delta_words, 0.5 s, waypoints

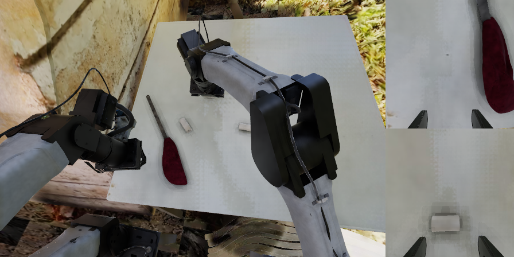R 13 502 423, 11 90 43, 98 -4 -17, 54. L -198 472 173, 14 98 16, 99 -14 -1, 46. Camera 550, -8 87 49, 100 9 0

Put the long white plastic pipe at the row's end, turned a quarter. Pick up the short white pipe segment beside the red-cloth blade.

R right 42 up 40 near 45 tipnear 5 cw 5 tipleft 4 close 1 L right 8 up 4 away 9 tipaway 1 cw 5 open 31
